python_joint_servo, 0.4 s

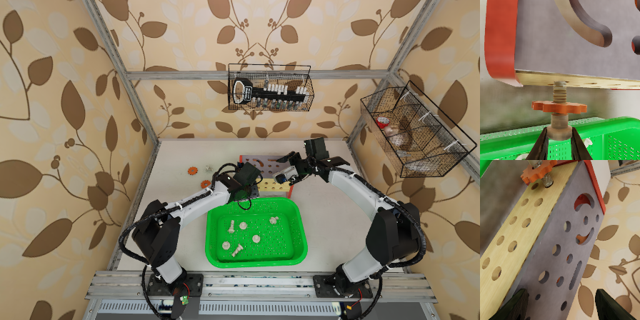R joints 17 94 76 -30 -25 -104, 402 -107 191, 45 59 -67, 57 39 72, 68. L joints -43 96 73 -36 -6 -48, 320 27 129, 44 -28 -85, 4 -94 33, 23. Camera -112 57 875, 63 2 -77, 1 -100 -1
right.servo_j([0.297, 1.642, 1.335, -0.529, -0.438, -1.810])
right.gripper.move(0.068)
left.servo_j([-0.758, 1.678, 1.278, -0.621, -0.096, -0.845])
left.gripper.move(0.023)

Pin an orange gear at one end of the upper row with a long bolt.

right.servo_j([0.301, 1.674, 1.312, -0.555, -0.437, -1.794])
left.servo_j([-0.753, 1.682, 1.279, -0.609, -0.085, -0.843])
left.gripper.move(0.001)
